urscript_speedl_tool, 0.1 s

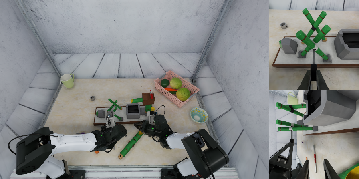R 11 799 388, -80 41 43, 46 89 0, 26. L -137 773 397, -5 49 87, 100 1 6, 11. Camera 881, 0 76 65, 100 0 0

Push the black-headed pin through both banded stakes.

speedl(in_tool([0.000, 0.000, 0.000, 0.00, 0.00, 0.00]), a=5) # right
rq_move(184) # right
speedl(in_tool([0.027, 0.000, 0.041, 0.00, 0.00, 0.00]), a=5) # left
rq_move(255) # left
